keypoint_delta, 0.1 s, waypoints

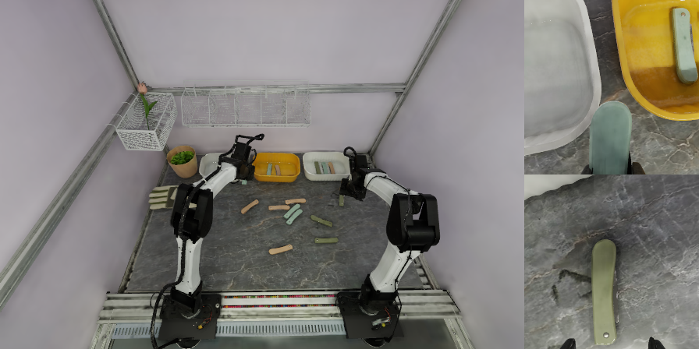R 395 797 555, 12 92 36, 95 0 -32, 45. L -70 762 637, 12 82 56, 98 -2 -19, 23. Camera 875, 0 77 64, 100 -1 0

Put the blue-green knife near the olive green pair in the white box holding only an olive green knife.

R498488496499495511508495507 L452493543462488527507487513
